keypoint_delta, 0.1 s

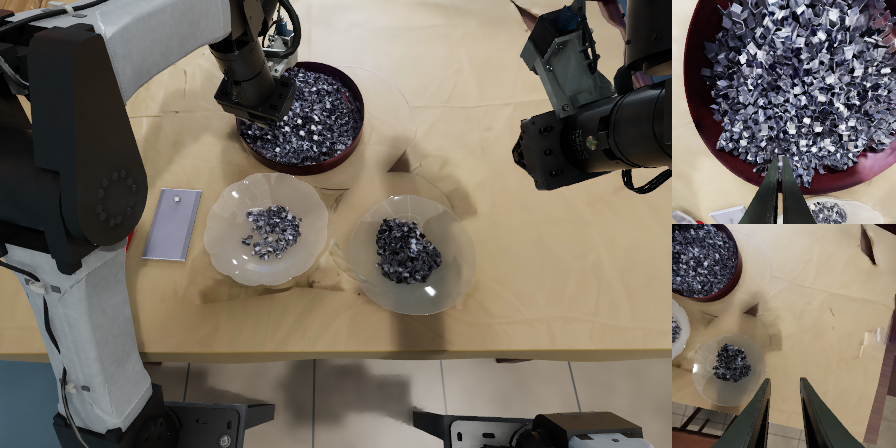R 210 356 241, -6 88 47, 96 -8 28, 32. L -115 500 397, 6 99 13, 93 -1 -36, 6. Camera 549, -2 92 40, 100 2 0

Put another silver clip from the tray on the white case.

R500500500 L476472470496499509505499505
